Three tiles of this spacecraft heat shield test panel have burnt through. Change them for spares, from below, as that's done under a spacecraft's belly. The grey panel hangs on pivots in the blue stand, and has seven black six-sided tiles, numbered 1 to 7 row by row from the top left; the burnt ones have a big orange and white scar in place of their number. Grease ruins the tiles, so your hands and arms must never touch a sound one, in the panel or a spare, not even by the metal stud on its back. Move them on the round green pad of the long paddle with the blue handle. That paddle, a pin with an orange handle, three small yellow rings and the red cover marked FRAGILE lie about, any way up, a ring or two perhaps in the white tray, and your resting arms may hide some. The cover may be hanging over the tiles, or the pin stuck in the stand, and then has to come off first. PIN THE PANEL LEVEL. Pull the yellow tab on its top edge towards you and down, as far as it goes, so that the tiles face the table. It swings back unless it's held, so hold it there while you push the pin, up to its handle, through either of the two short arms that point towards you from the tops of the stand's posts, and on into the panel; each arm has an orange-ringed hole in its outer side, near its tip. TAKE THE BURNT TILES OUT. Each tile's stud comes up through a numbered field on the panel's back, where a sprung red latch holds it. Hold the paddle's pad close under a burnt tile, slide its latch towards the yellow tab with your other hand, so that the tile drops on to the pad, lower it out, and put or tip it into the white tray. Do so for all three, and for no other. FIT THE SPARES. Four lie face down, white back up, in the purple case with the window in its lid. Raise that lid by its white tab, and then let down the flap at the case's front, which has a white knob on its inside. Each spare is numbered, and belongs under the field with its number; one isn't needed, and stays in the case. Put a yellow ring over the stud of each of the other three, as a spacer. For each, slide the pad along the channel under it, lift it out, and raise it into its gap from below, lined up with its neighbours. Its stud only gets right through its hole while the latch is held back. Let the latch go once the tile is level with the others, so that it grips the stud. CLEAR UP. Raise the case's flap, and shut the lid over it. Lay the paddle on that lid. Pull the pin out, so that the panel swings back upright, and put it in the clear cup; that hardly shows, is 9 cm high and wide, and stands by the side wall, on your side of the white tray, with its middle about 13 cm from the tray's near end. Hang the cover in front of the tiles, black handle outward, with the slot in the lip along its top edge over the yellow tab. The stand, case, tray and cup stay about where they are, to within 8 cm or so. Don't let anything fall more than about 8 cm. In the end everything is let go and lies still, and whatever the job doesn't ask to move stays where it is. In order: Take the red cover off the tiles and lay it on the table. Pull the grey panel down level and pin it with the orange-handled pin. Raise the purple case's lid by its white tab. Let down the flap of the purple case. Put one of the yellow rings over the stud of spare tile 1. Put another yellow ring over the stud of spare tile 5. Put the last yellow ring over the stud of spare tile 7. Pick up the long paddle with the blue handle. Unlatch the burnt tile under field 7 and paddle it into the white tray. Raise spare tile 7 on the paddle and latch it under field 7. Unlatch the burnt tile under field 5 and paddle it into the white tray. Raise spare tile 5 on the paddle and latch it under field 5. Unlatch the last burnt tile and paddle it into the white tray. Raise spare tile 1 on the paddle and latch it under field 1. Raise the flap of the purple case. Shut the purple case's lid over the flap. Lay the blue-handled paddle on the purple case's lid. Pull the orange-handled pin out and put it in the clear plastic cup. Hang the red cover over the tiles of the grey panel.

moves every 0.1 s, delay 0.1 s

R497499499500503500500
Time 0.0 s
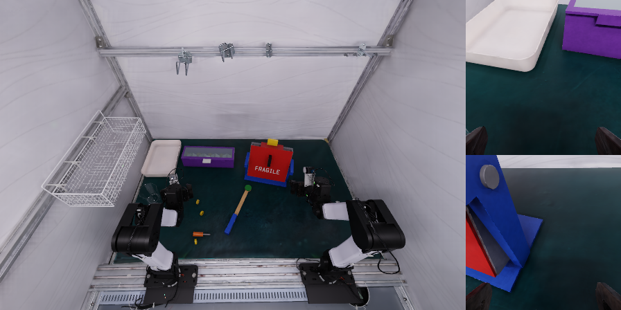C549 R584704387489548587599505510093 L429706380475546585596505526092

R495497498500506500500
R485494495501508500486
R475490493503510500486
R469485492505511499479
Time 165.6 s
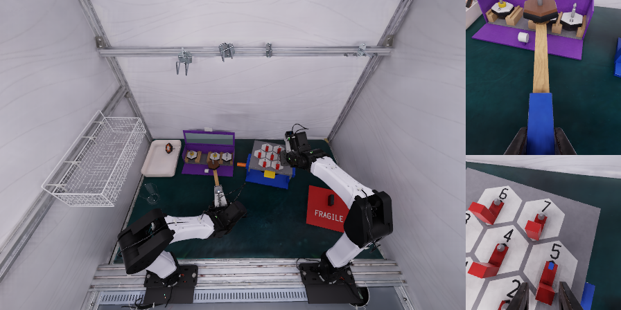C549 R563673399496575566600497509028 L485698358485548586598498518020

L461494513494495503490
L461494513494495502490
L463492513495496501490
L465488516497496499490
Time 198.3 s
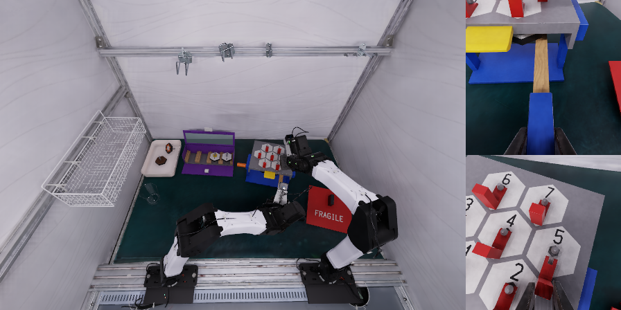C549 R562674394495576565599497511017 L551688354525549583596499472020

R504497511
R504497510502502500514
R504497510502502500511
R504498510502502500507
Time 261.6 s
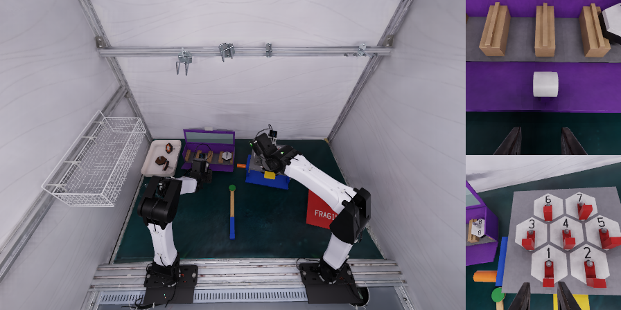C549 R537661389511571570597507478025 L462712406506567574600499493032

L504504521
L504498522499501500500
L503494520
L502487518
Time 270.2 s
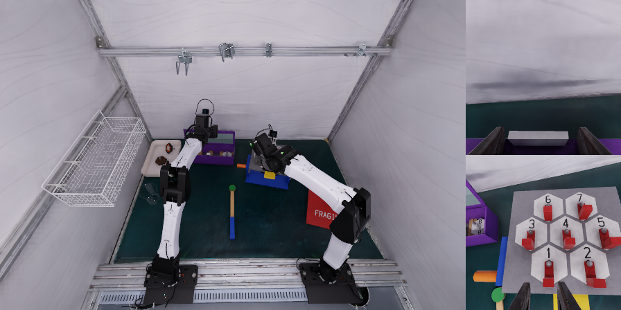C549 R537661389511571570597507478025 L468674456507549587600500492061

L500491503502500500495
L500490502502500500495
L500490502502500500494
L500493501501500500494
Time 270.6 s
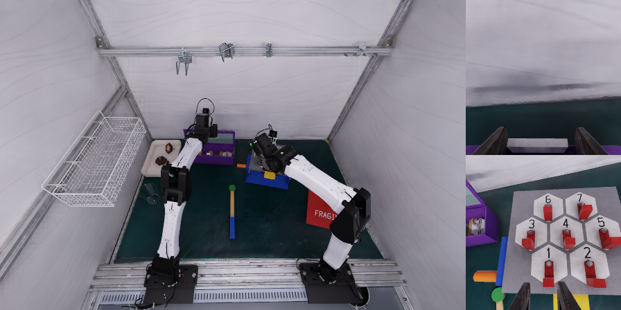C549 R537661389511571570597507478025 L468673457507547588600500492056

L500496500501500500494
L500500500500500500494
L500502499499500500494
L500502499499500500494
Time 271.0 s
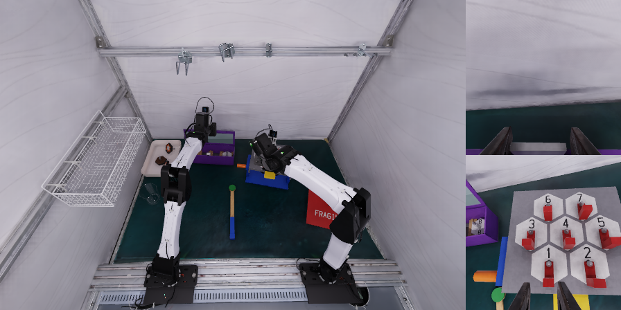C549 R537661389511571570597507478025 L468671457507546589600500493048

L500502499499500500494
L500502499
L500502499
L500502499
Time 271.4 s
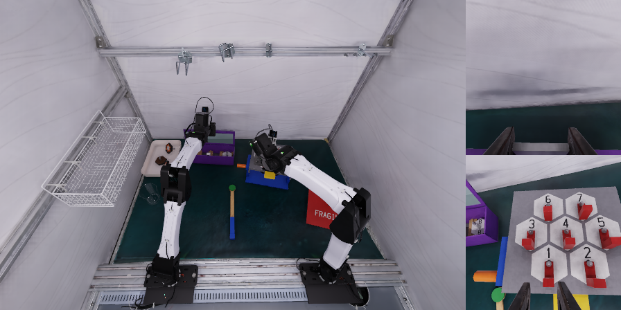C549 R537661389511571570597507478025 L467671457506546589600500493044

L502499495501501500507
L503495491503501499500
L501496478503501499500
L499497465
L498502455501500500500
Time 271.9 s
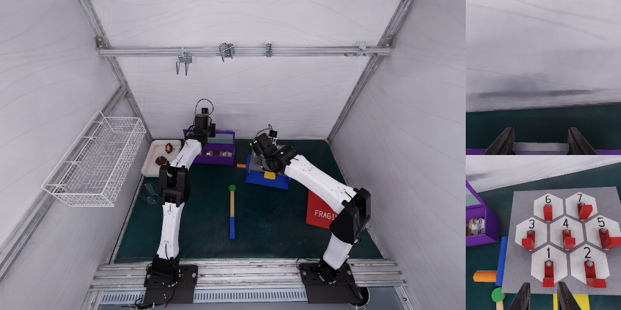C549 R537661389511571570597507478025 L467671455507542590600499493044

L498507452
L499506465
L499510469503500501500
L499514468507500501500
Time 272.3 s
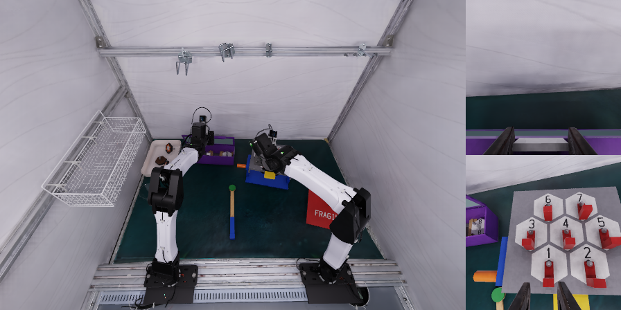C549 R537661389511571570597507478025 L466672443508541591600499492044

L499520464508500501500
L499524466509499500500
L499527471509499500500
L500531473509499500500
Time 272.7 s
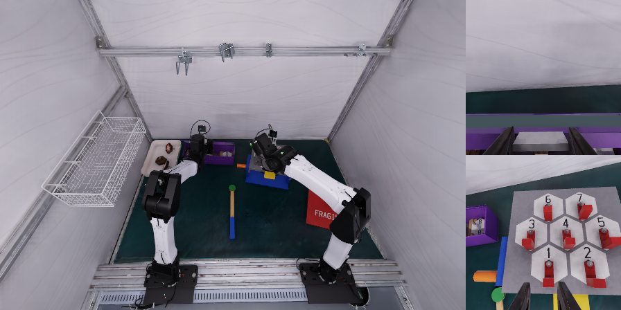C549 R537661389511571570597507478025 L465677433509531595600499491044

L500534476507499500500
L500537479505499500500
L501536484504500500500
L501536488503500500500
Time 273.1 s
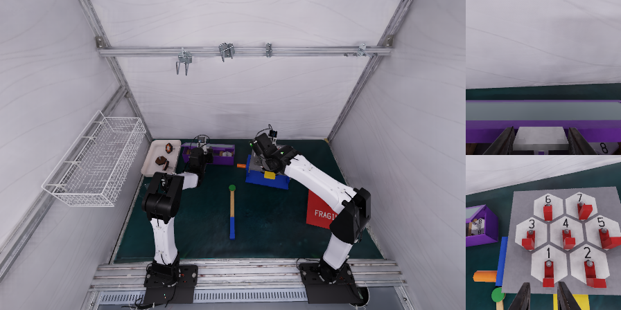C549 R537661389511571570597507478025 L465684427509520598600499492044

L501539490501500501500
L501542490499500501500
L501546491497500501500
L500550491495500501500
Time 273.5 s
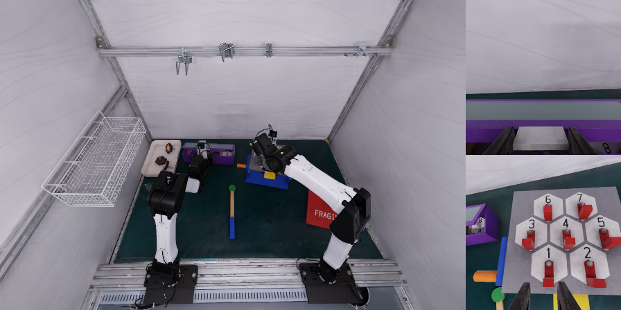C549 R537661389511571570597507478025 L465686426508509599600499492044

L500555491491500501500
L500560490488501502500
L500554490487501502500
L500545490487500501500
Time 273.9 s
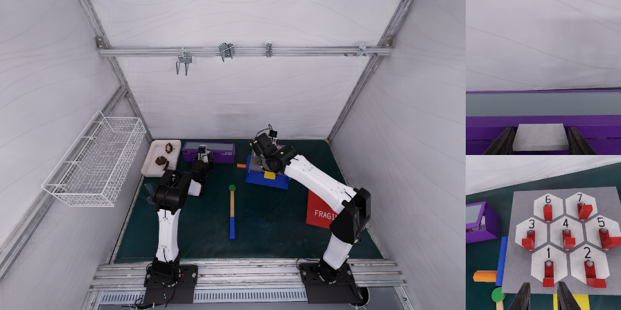C549 R537661389511571570597507478025 L465693426508506599600500492044

L500534491489500500518
L499527492491500499518
L500522492493500500510
L500513493496500500500
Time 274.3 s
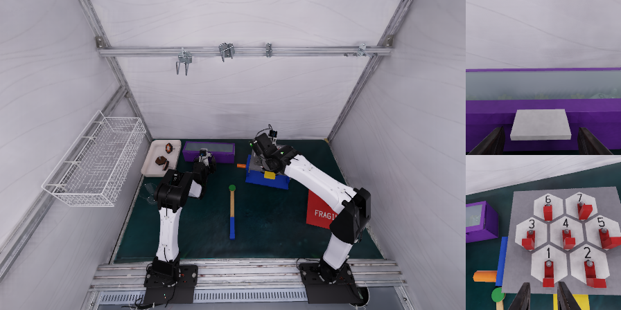C549 R537661389511571570597507478025 L465701425508514599600500492061

L500504496
L501499498
L501498495496501500500
L500499490492500500500
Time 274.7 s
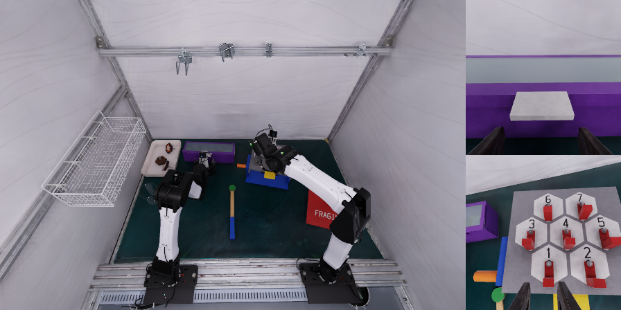C549 R537661389511571570597507478025 L465704424508518598600500492061

L500490488488501501500
L500473489488501500500
L500460495489501500500
L499460498488500500500
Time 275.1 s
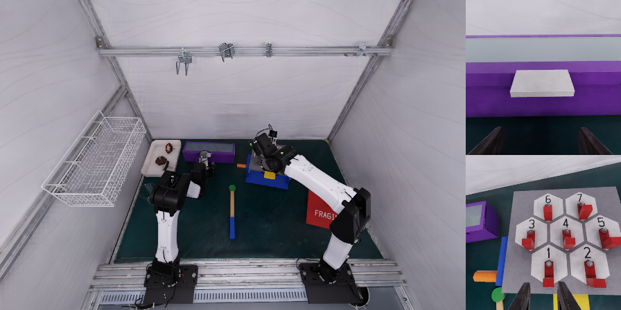C549 R537661389511571570597507478025 L464705420508532595600500492061

L499468505488500501500
L499473510488500501500
L500480517491500501500
L500483521494500500500
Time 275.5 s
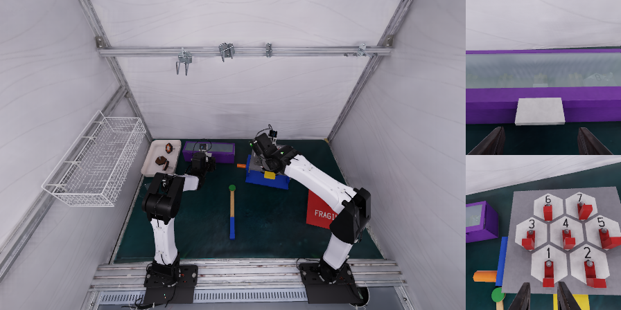C549 R537661389511571570597507478025 L465697422508542590600500492061

L500486517497500500500
L498498512499500500500
L497509508501499500500
L496512507
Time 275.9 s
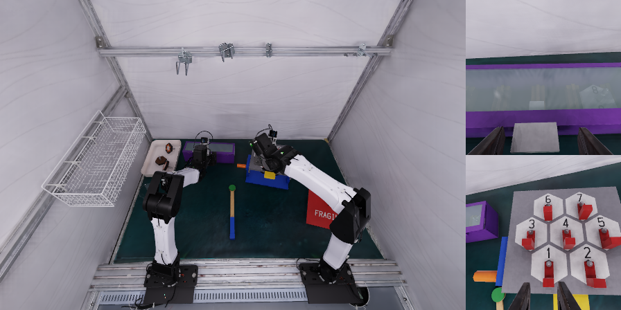C549 R537661389511571570597507478025 L467694426508545589600500491061

L496508507503499500500
L496501506504499499500
L496499505504499499500
L496500504503499500500
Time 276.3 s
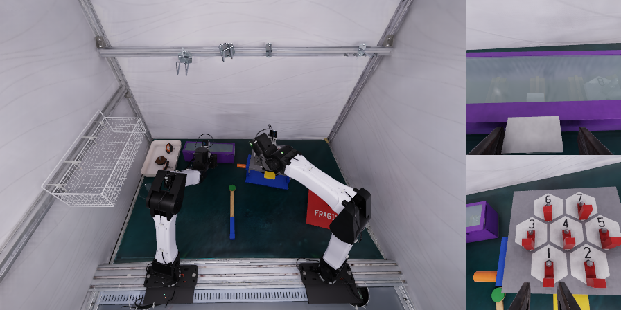C549 R537661389511571570597507478025 L467699426508546588600500491061

L496503503
L495505503
L495503503502499500500
L496500503
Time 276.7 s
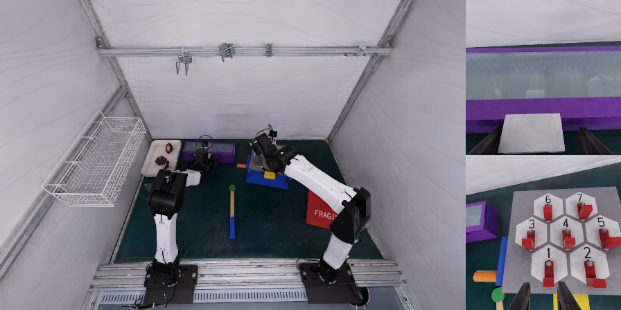C549 R537661389511571570597507478025 L467701426508546588600500491061

L496496503
L495495504
L495495504
L496495504
